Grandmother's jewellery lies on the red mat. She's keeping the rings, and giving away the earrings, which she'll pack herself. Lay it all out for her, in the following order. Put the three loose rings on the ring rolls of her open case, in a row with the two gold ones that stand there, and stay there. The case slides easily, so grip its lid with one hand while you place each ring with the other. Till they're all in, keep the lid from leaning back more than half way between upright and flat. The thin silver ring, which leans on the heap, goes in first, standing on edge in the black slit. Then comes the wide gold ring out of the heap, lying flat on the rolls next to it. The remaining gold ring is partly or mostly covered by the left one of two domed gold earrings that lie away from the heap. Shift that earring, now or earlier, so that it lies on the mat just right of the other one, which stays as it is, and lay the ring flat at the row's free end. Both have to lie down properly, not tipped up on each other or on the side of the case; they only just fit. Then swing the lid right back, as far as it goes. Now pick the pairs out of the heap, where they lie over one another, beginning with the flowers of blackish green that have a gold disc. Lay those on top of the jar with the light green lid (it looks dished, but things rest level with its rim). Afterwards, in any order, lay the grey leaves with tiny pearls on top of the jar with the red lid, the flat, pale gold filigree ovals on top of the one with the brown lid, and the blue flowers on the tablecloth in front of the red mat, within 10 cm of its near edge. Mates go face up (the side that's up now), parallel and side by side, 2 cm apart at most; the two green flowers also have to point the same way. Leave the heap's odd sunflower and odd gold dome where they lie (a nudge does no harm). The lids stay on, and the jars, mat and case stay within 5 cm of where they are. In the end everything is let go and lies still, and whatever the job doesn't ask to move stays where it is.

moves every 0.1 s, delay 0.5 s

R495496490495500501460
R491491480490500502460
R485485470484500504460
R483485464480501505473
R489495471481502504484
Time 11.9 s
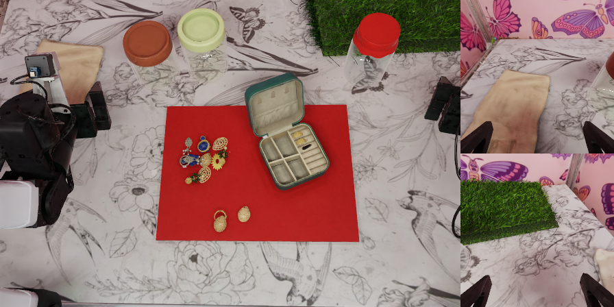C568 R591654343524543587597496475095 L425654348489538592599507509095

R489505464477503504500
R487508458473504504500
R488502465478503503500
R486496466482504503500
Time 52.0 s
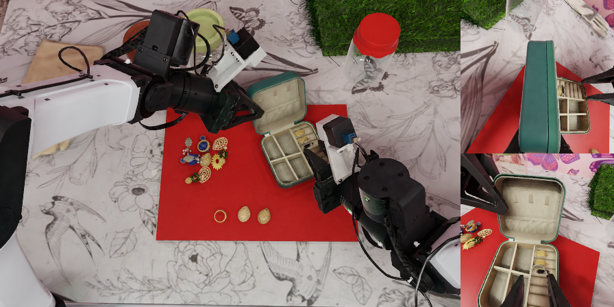C568 R525660319456542579588500548026 L505657335579561509538464415023

R497497501
R498497500
R498497500
R499498500
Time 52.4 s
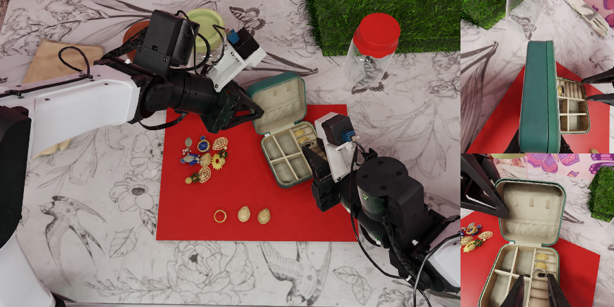C568 R525659320456541580588500548026 L505657335579561509538464415023

hold
hold
hold
hold
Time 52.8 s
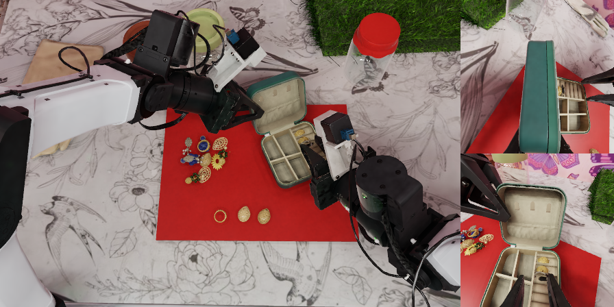C568 R524659320455540580588501548026 L505657335579561509538464415023

hold
L499500500500500500528
L500500500500500500528
L500500500500500500518
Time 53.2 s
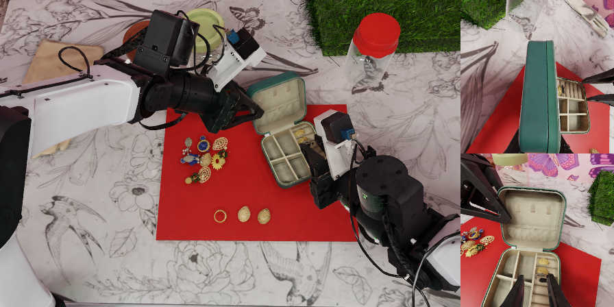C568 R524658320455539580587501549026 L505657335579561509538464415023

hold
hold
hold
hold
hold
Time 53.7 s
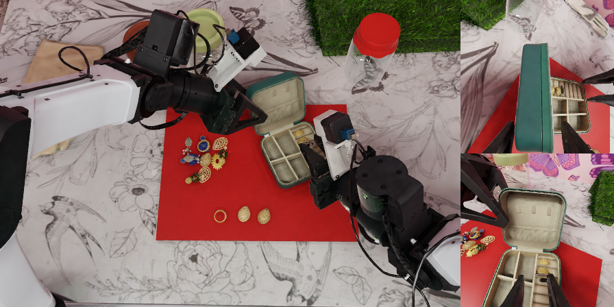C568 R524658320455539580587501549026 L505657335579561509538464415049

R497498497498503499506 L493490497
R494495494496506499506 L486479495501499500500
R489494491493509499500 L477478489499500500500
R489493491492514499500 L468481485498500501500
R492498491489517497500 L459487483496499501500
R496503490488519495500 L455492480494498502500
R500509490487520493500 L447489480494496502500
R502513489487521492500 L442483481495495501500
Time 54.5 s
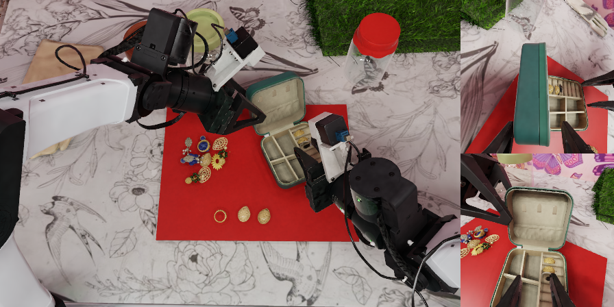C568 R520656318454541579587503548031 L503652335579560510538465414049

R502513489487521492500 L438476484497494500500
R502513490487521491500 L438472487498494500500
R501513493488521491500 L440475484497495500500
R500512495488521491500 L442475482497495500500
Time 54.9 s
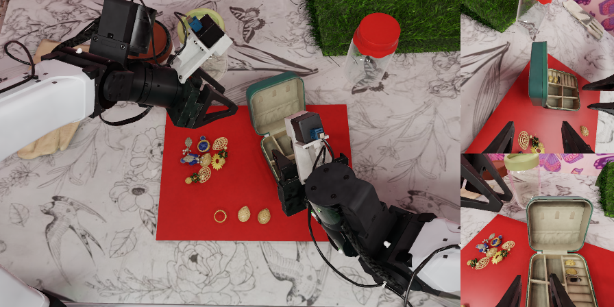C568 R512654316461546580591508540031 L491647334579560513541465416049

R498513497488521491500 L449478481497497499500
R498513497488520491500 L457481480496498499500
R496514495487519491500 L478493482494501498500
R496515493486518491500 L493504485493502497500
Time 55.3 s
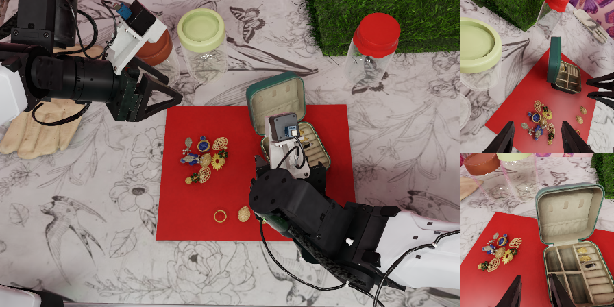C568 R506653313473556578596511525031 L470638335576560523550466420049

R496515493487518490500 L502508489494503497500
R497514493487518490500 L503507495496502498500
R497515498487518490500 L503507496496501498500
R497516501487517490500 L502506496497501498500
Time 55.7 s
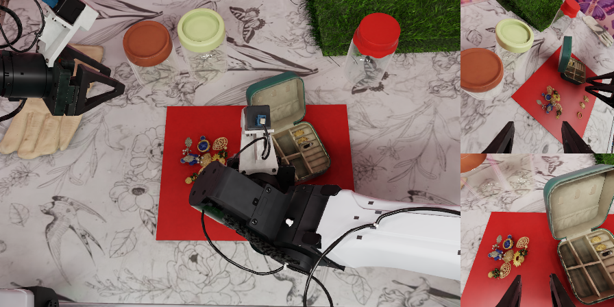C568 R497655313488567573599513505031 L450630334573561530558468425049

R496518510487515489500 L502505496497501498500
R497520516488514489500 L502505496497501498500
R501522520489512489500 L503505496496501498500
R506523520490510489500 L502505496496501498500
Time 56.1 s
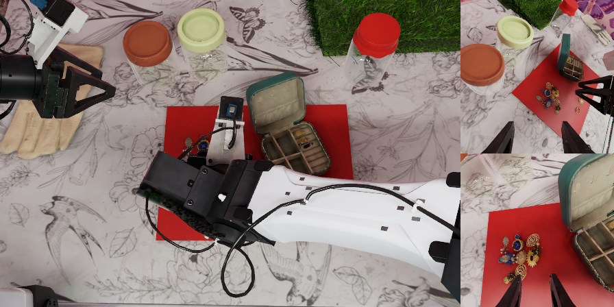C568 R489656314498575567599512489031 L450630333574561528556467424049

R511521512492506489500 L502505496496500498500
R513520506494504489500 L501504496497500499500
R514513502497502490500 L501502497
R511507503500502492500 L501502497
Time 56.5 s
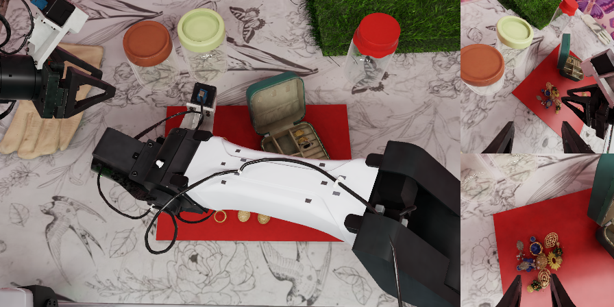C568 R479659320506581558596511475031 L450630333574561528556467424049

R512504502501501493500 L501502498
R512503502501501493500 L500502498
R513504501501501493500 L500502499
R514504501500501492500 L500502499
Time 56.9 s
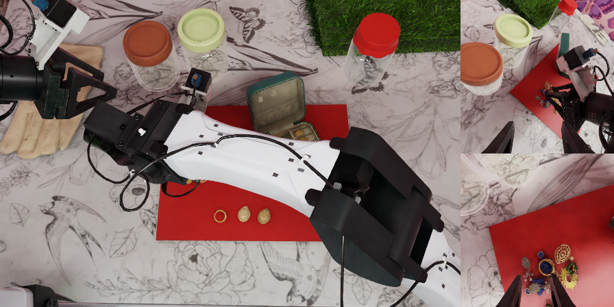C568 R477664326512584553594508467031 L451631333575560527555465424049

R514504501500501492500
R514504500500501492500
R512504501501501493500
R510503501501501494500
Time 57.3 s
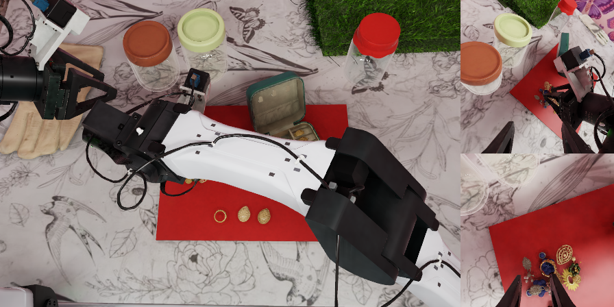C568 R477664327512584553594508467031 L451631333575560526555464424049

R506502501501501496500
R503500501
hold
hold
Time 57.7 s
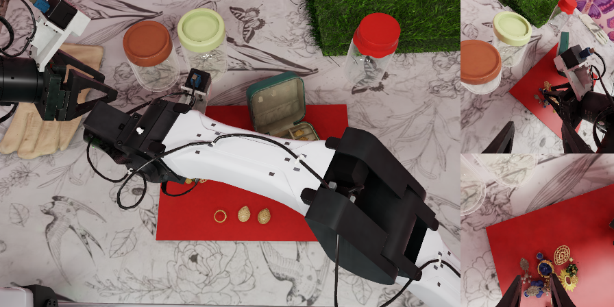C568 R478665327514584553594506467031 L451631332575560526555464425049

hold
hold
R500504501
R501508502499500499500
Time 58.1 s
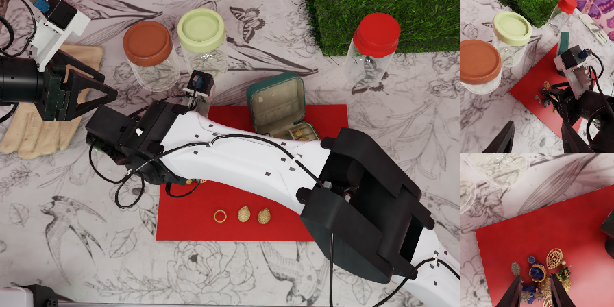C568 R480666327518583553594501466031 L451631332575560526555464425049

R501509502
R501511501
R500511500499499498500
R499511500
R498511500
R498511500499499499500
R498510500
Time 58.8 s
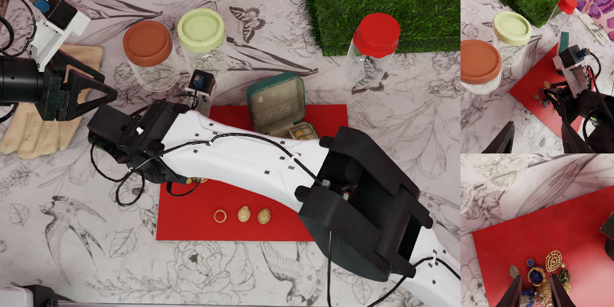C568 R481667327519583553594500465031 L451631332575560526555464425049

R498507500
R497505500
R497503500
R498503500
